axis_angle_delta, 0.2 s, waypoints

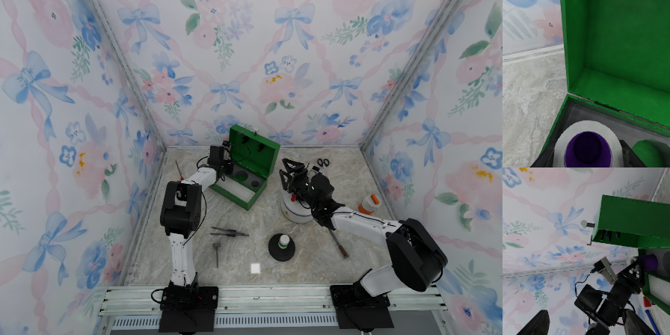R 406 -44 261, 86 52 -5, -10 7 -99, 64. L 562 198 99, 73 -19 -66, -25 -97 0, 50. Camera -94 95 902, 61 -2 -79, -1 -100 1

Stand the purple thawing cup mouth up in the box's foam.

right gripper: 6.5
left position: 0.0 0.1 -0.4; rotation: -0.11 0.81 -0.58 0.4; gripper: 3.8
